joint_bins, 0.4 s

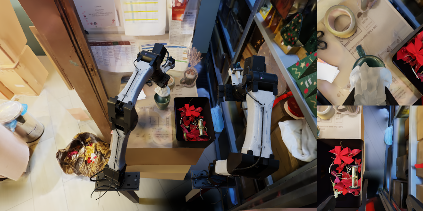R joints -13 77 98 -84 -5 -12, 277 -279 308, 46 -1 -89, 0 -100 1, 95. L joints -25 125 134 -79 9 17, 432 2 214, 25 -28 -92, -69 -72 3, 35. Camera -172 39 921, 55 -1 -83, -2 -100 0

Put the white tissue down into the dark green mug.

128 128 128 128 128 128 255 128 123 108 139 128 128 59
